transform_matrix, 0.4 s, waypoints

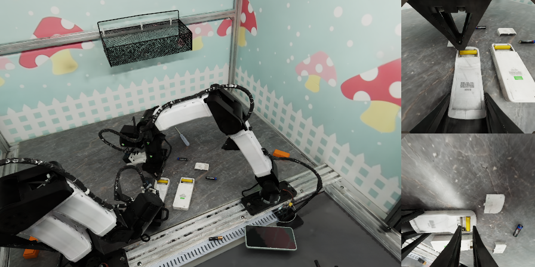R 233 30 52, 4 -1 -100, 82 -57 4, 17. L 141 77 13, 69 -46 -56, -57 -82 -1, 52. Camera -416 156 759, 71 -33 -63, -43 -90 -1
right matrix: 0.571 0.820 0.037 0.233 0.821 -0.571 -0.011 0.030 0.012 0.037 -0.999 0.052; gripper: 0.017
left matrix: 0.454 -0.568 0.687 0.141 -0.328 -0.823 -0.464 0.077 0.829 -0.014 -0.560 0.013; gripper: 0.052

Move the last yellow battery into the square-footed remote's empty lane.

right matrix: 0.566 0.822 0.057 0.232 0.824 -0.564 -0.054 0.026 -0.012 0.078 -0.997 0.037
left matrix: 0.454 -0.566 0.688 0.141 -0.327 -0.825 -0.462 0.078 0.829 -0.015 -0.559 0.013; gripper: 0.012
